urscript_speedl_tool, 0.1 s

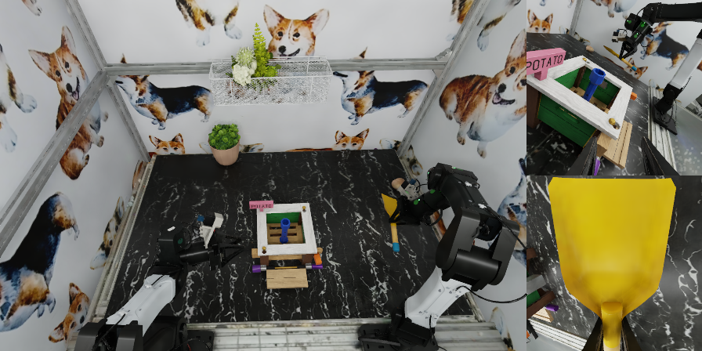R 414 773 453, -39 92 9, 90 40 -16, 15. L -79 712 346, 95 13 27, 30 -48 -83, 41. Camera 891, -1 76 64, 100 1 0

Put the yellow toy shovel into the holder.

speedl(in_tool([-0.019, -0.100, -0.001, 0.32, -0.01, -0.06]), a=5) # right
rq_move(255) # right
speedl(in_tool([0.042, 0.015, 0.017, -0.06, 0.02, -0.31]), a=5) # left
rq_move(145) # left
